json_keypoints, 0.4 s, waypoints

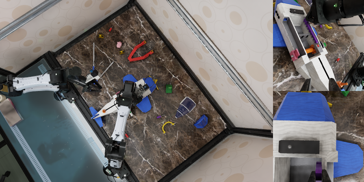R 370 -32 119, 47 -3 -88, -6 -100 1, 9. L 194 125 204, 47 -76 -45, -50 -65 57, 24. Camera 262 -157 1346, 9 12 -99, 81 -59 0
{"right": {"points": [314.0, -28.3, 225.5, 370.9, -17.8, 119.4, 369.3, -46.2, 119.5]}, "left": {"points": [137.6, 216.5, 257.9, 182.5, 111.0, 216.3, 204.7, 139.5, 191.1]}}

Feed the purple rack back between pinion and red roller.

{"right": {"points": [314.3, -27.3, 216.3, 371.9, -19.9, 110.8, 370.6, -39.9, 110.5]}, "left": {"points": [137.3, 216.4, 257.8, 182.7, 111.2, 216.0, 204.4, 139.3, 191.2]}}
